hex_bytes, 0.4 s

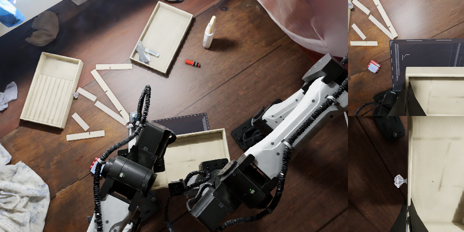R 86 717 -35, -18 98 -1, -15 -2 99, 3. L -80 710 35, -6 97 24, 99 2 15, 3. Camera 856, 0 98 19, 100 0 0

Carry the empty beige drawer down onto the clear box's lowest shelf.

6C45B47BB80D801807FFF5C793977A7FE7FE824FFF
